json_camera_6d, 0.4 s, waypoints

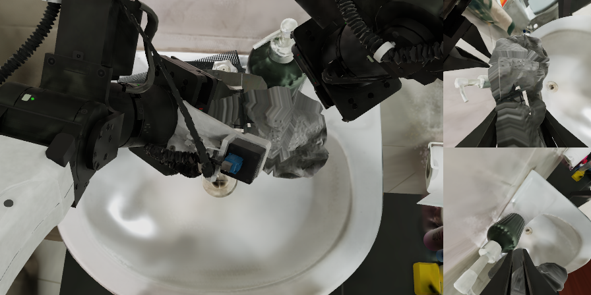R 108 -81 566, -12 2 99, 54 84 5, 16. L -3 -36 553, 64 -6 77, -30 90 32, 52. Camera 663, 0 -28 -96
{"right": {"position": [0.108, -0.081, 0.566], "rotation": [0.833, -0.542, 0.111, 0.540, 0.840, 0.049], "gripper": 0.016}, "left": {"position": [-0.003, -0.036, 0.553], "rotation": [0.710, 0.434, -0.555, -0.303, 0.899, 0.316], "gripper": 0.052}}

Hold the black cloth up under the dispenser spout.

{"right": {"position": [0.111, -0.076, 0.581], "rotation": [0.823, -0.554, 0.124, 0.555, 0.831, 0.025], "gripper": 0.015}, "left": {"position": [-0.002, -0.036, 0.553], "rotation": [0.709, 0.433, -0.557, -0.303, 0.900, 0.315], "gripper": 0.013}}
